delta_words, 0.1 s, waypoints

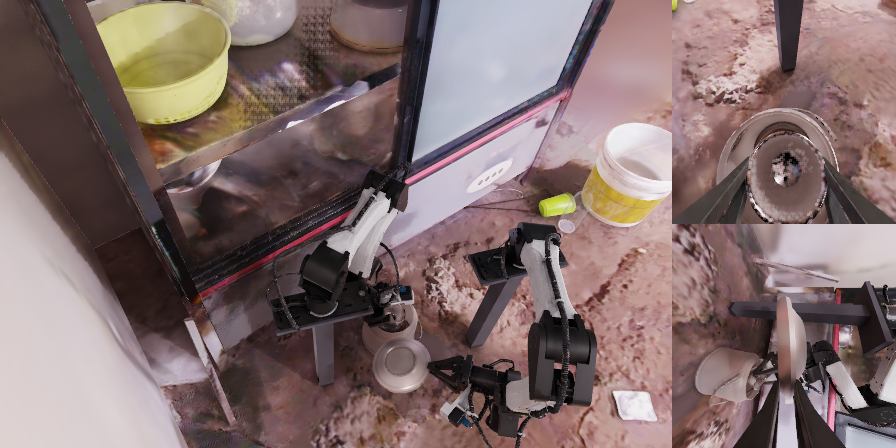R 225 1143 419, -91 24 33, -23 -97 8, 15. L 153 1258 618, 66 75 -3, -4 0 -100, 65. Camera 1423, 0 81 59, 100 0 0

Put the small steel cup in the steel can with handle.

R right 0 tipaway 0 close 4 L left 3 down 21 near 6 tipaway 0 close 6
